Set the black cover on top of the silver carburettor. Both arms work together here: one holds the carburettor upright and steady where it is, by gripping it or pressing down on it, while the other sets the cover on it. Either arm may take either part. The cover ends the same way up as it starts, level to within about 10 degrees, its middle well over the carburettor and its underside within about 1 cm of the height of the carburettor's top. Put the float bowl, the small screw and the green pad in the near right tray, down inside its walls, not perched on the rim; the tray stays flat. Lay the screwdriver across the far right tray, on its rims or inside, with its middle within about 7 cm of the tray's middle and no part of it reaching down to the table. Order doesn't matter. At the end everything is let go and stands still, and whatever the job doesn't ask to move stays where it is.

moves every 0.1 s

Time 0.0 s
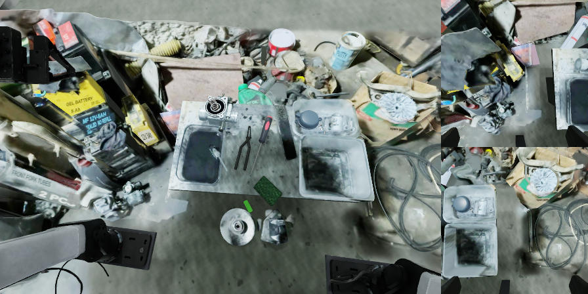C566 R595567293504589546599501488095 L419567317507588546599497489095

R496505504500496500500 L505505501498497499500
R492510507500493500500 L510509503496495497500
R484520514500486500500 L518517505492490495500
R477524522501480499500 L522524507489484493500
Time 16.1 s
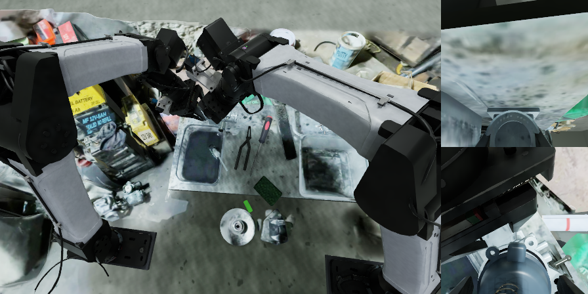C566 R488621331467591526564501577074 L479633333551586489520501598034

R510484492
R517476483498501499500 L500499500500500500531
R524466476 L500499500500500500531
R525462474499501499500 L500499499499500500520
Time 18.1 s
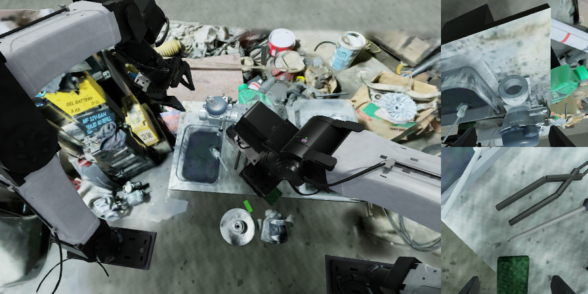C566 R514625286483597516573502569063 L470616334543590493535491593065

R508509488 L488483496503507503500
R507505490 L489485496502506503500
R505502492502502500500 L490487496502505503500
R505502494 L490487496502504503500
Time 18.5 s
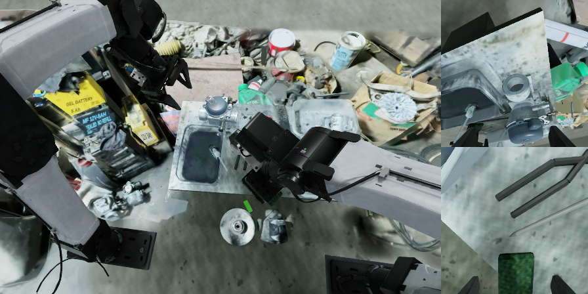C566 R515629283484597515574502568063 L468614334539592493542489590065

R505504495 L490486497502504502500
R506507495 L490485497502504502500
R506505496 L492486498501503501500
R505503496 L493489497
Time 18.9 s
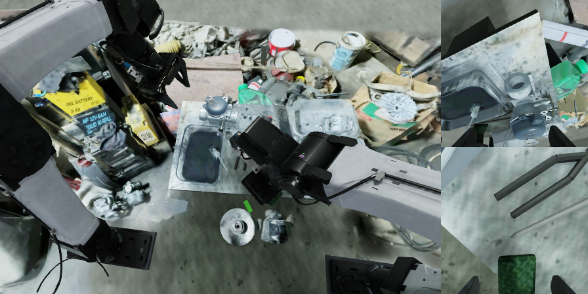C566 R515630283484597516574501567063 L467612334538592494546487588065

R504501496 L494491497
R505501496 L495492497
R506501495 L495492498
R507501495 L495492498
R507501495 L495492498
R507501495 L495492498
R507501495 L495492498
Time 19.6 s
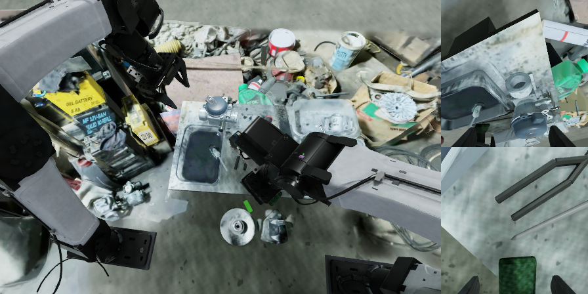C566 R514630283483597517574501567063 L466611333537593494546487588065

R506501495 L495492498
R505500496 L495492498
R503497498 L496493499
R502497498 L498495499
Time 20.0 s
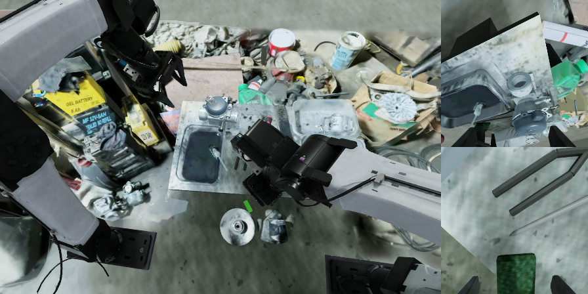C566 R516631282484597516575501567063 L465610333537593494546487588065

R502497498 L500498499
R502498498
R502498498
R502498498
R501497498
R501497499
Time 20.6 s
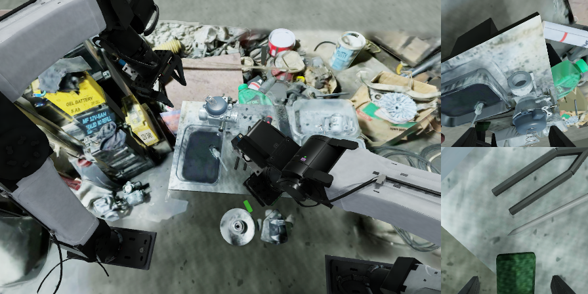C566 R516631282484597516575501567063 L465609333537593494546487588065

R501497499
R501498499
R501498499
R501498499
R501498499
R501498499
hold
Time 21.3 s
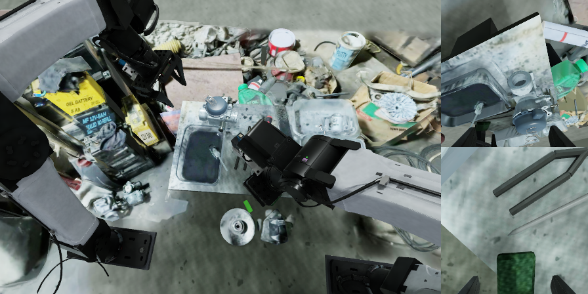C566 R516631282484597517575501567063 L465609333537593494546487588065

hold
R501501499
R501501499
hold
R500509501
R498517503
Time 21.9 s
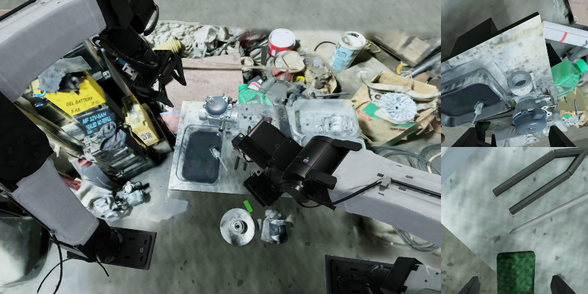C566 R516631282484597517575501567063 L465609333537593494546487588065

R498524503
R497529504
R498530503
R497527504
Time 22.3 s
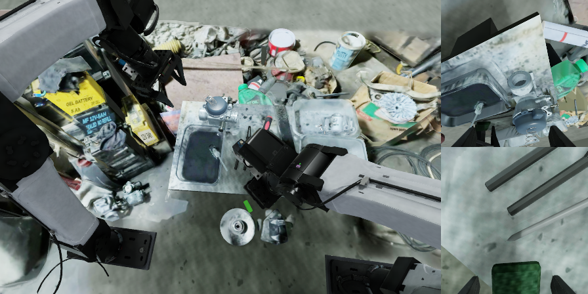C566 R517637281485597516575501567063 L465609333537593494546487588065

R496518505
R495511505
R497510504500500500460
R499510502499500499460
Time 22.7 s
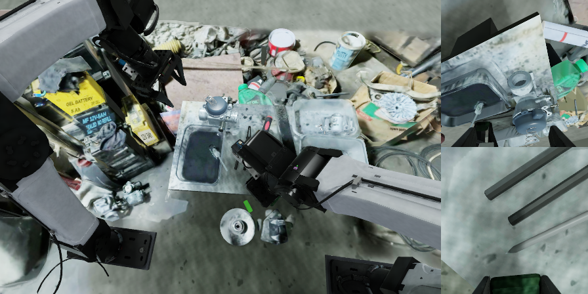C566 R515639282483597518575501567040 L465609333537593494546487588065

R501504501499500499460
R502499500499500498464
R502489500499500498464
R502479500498500498464
